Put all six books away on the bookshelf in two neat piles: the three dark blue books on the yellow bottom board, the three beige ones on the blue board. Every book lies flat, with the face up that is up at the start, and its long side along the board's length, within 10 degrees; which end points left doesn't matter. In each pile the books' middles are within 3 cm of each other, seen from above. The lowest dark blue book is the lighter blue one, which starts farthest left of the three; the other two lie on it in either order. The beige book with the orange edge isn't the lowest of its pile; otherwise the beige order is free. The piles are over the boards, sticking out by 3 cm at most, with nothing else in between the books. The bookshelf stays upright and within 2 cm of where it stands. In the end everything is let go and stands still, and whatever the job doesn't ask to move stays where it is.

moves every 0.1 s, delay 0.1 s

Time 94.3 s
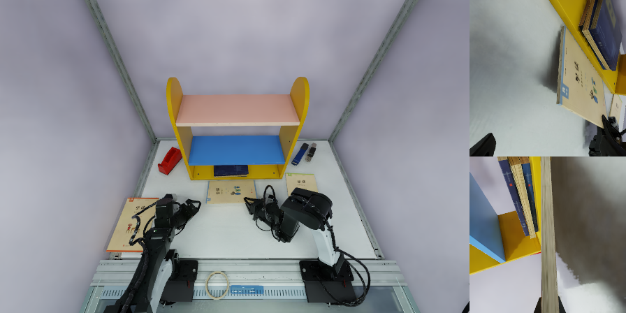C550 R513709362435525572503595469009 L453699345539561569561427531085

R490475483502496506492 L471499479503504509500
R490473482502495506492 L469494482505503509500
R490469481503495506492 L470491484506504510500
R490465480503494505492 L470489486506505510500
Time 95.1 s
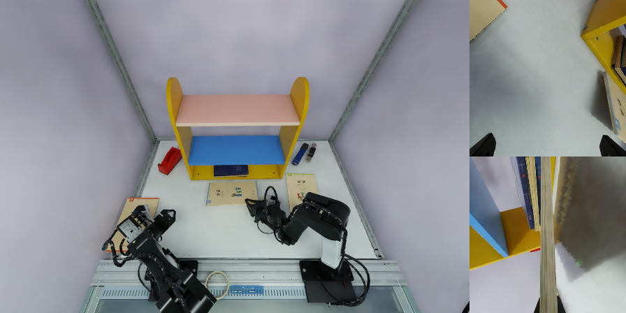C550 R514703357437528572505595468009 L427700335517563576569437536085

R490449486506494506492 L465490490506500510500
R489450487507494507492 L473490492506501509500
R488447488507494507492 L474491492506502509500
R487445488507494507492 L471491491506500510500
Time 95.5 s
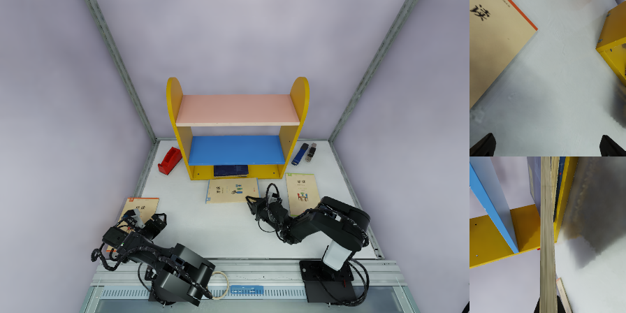C550 R514695356437526573506595471009 L416700331508563577571442540085

R485437488508494507492 L463491489506497510500
R484437490509494509492 L469491492505499509500
R484434490510493510492 L471491493505499509500
R486436488509493509492 L470491492505498510500
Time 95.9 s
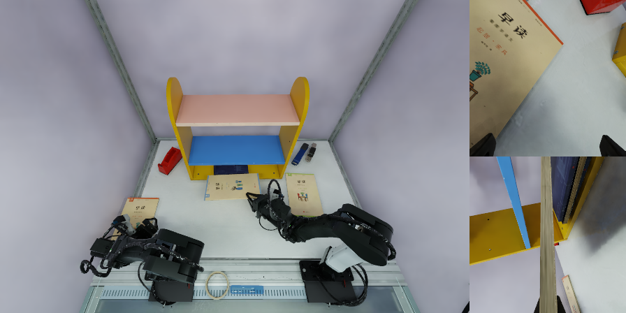C550 R514684356437524574506596474009 L407701326500564577572446544085

R487431486509493509492 L466492489506496510500
R486436486509493510492 L474492493505498508500
R486435495510492511492 L476492494505499508500
R487437503510492511492 L475492493505498508500
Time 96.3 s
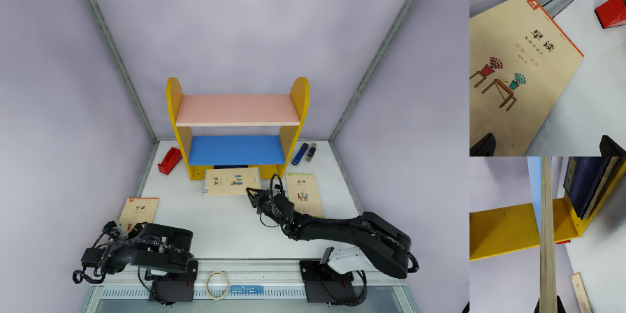C550 R513673355436520574505598479009 L398702322491563577572451549085

R487435507510491511492 L472493491505497507500
R487441516510491512492 L474494491505497507500
R485452522510490512492 L476493492505497508500
R483464527509490510492 L478493492505497508500
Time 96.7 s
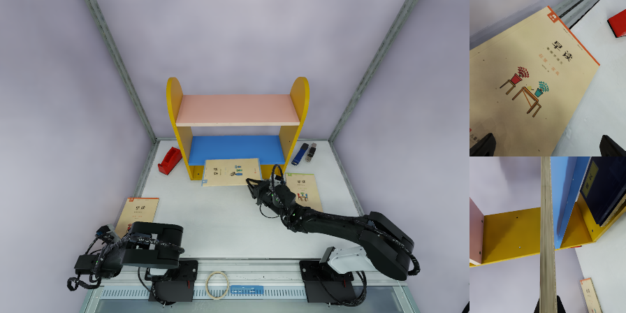C550 R513665363436516575503598482009 L391704318483562576572455553085

R482473528508490509492 L481495494505497507500
R481470528509490510492 L484496494505498506500
R481462528511490511492 L486497495504498505500
R481459530511490511492 L490499495504498504500
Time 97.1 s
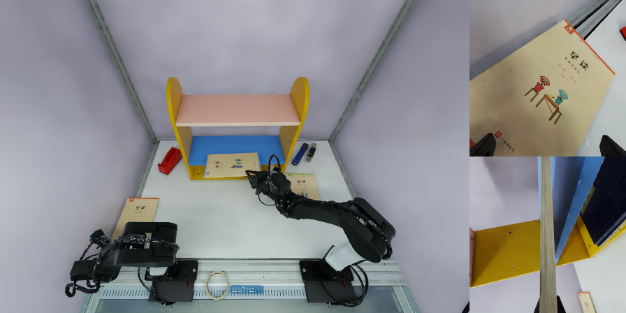C550 R513670377437521575505597478009 L386704315475561575572459556085

R482461530511491510492 L492500496504498504500
R482463529510491510492 L494502496504498503500
R481467529510491509492 L495503495505498502500
R481470529510491509492 L494503495504497503500
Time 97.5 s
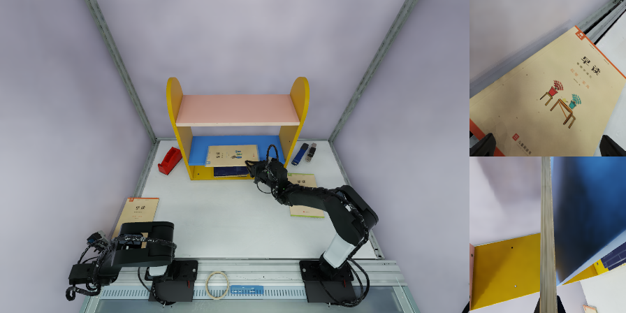C550 R513671392437519576504597478009 L383705313470560574572463559085

R482470520509491508492 L495501496504498503500
R483473517509491508492 L495501497504498503500
R483477515508492507492 L493501495504497503500
R483483514506492505492 L494502494504496504500
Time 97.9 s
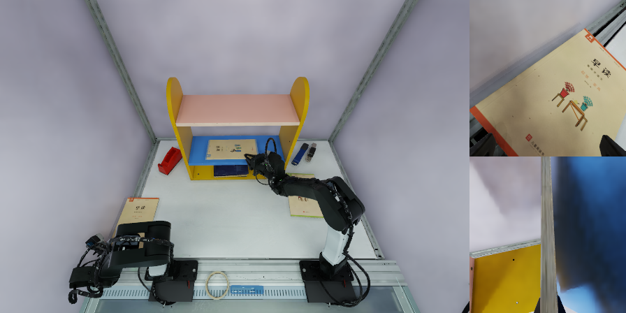C550 R513672402437518575502598479009 L380706311465559573571467562085

R484489510504493503492 L494502494503496505500
R486491499499493496492 L495501495503496505500
R487494492495493488492 L495501496503497504500
R488501490491492482523 L497500498503498502500
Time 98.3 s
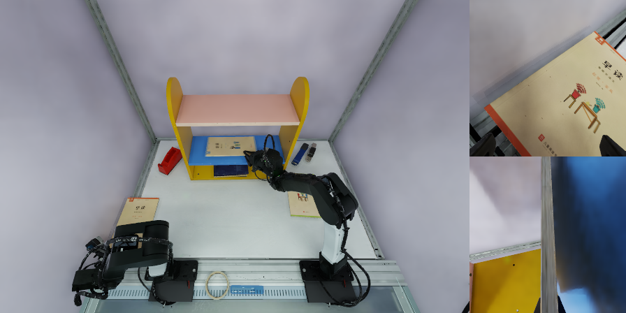C550 R512672408436518575503598479009 L379708309458557571570471565085

R490511485487493478523 L500500499503499499500
R489519481485493478517 L502500500503499498500
R485509482487493481500 L503501501504500497500
R489502476492494488500 L503501501503500497500
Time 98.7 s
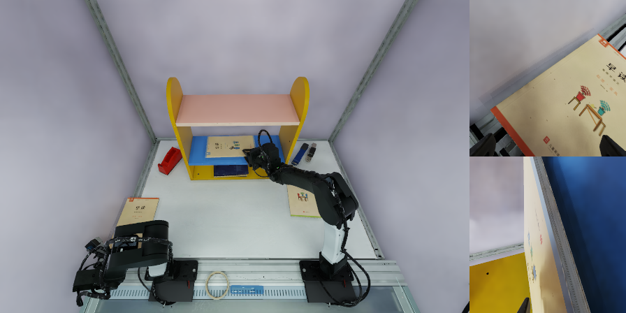C550 R512676409440538571522592469030 L378708308456556570570473566085

R492498467496494495500 L503501501503500498500
R496497455498493499500 L503501501503500498500
R499497446497493499500 L503501501503500498500
R499496449497494500520 L503501501503500498500
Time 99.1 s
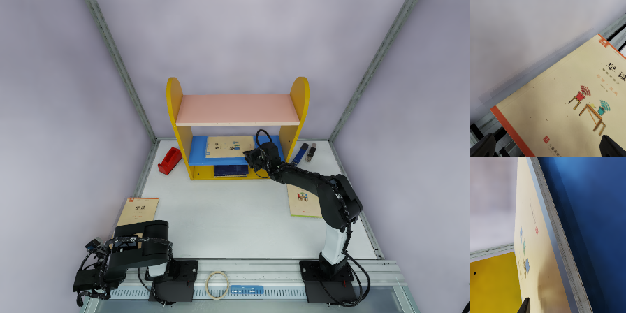C550 R513677404443544569529590466030 L378708308456556570570473566085

R499495455497494500520 L502500501503500498500
R502497453497493500511 L502499502503500499500
R505501448496493500500 L502499502
R512495450498491502500 L501499501
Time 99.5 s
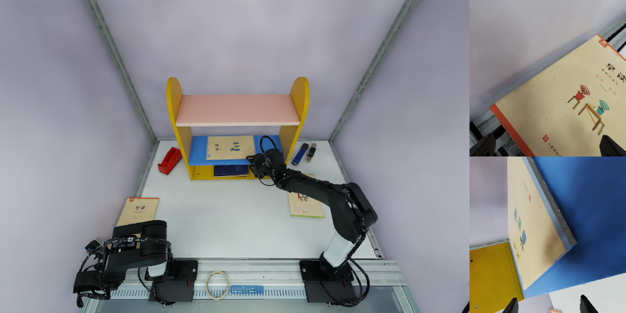C550 R517678393444548568531588464050 L378708308457555571569470566085

R517486456500490504500
R516483463501490505500
R521488467501490504500
R522494467500489503500
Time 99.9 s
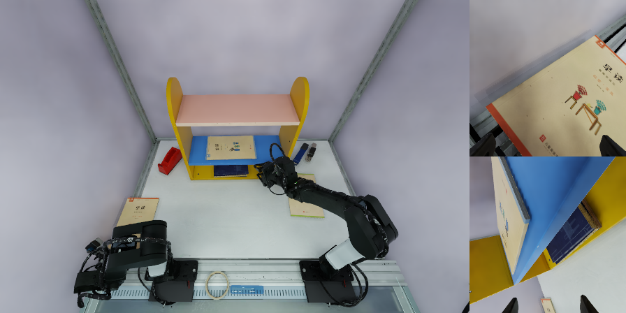C550 R527678383443550566533587463050 L379708308457555572569469565085

R524497466500489503500
R524498467500488504500
R523497467501488504500
R522498468501487504500
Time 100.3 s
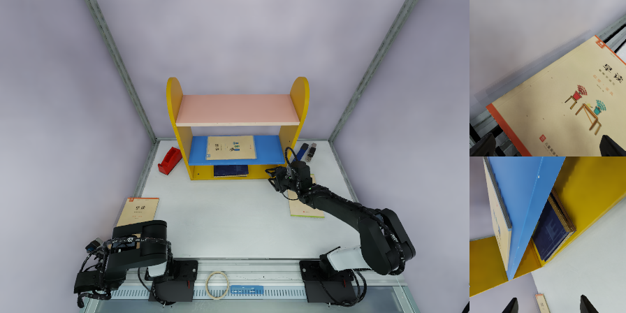C550 R540680378443551565533586462050 L379708308457555572569469565085

R521499467501487504500
R521499467501487504500
R520500468501487504500
R520501468501486504500
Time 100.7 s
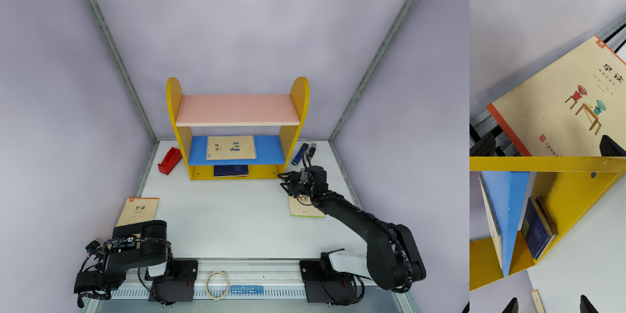C550 R554683373442551564534586461050 L379708308457555572569469565085

R519502469502486504500
R515503469502486505500
R503499473502486505500
R498498475502486505500
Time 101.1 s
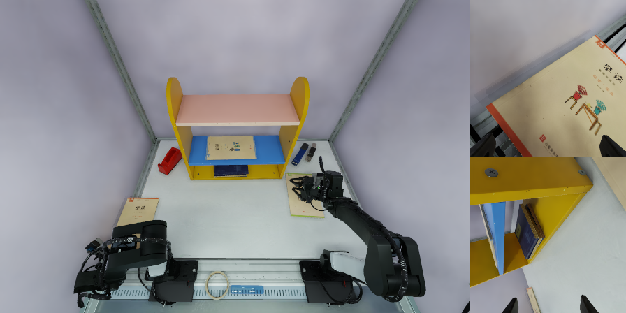C550 R567686368442552563534586461050 L379708308457555572569469565085

R497496478503487505500
R499497479503489505500
R497497481502490505500
R493497482502489505500
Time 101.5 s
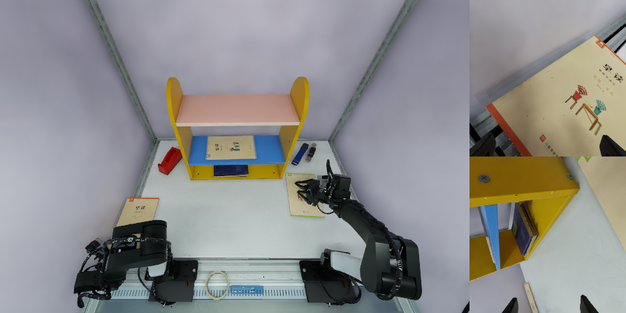C550 R573687365440551561535586462050 L379708308457555572569469565085

R491496483502490505500
R491496485502490505500
R491496486502491506500
R491496486501491506500
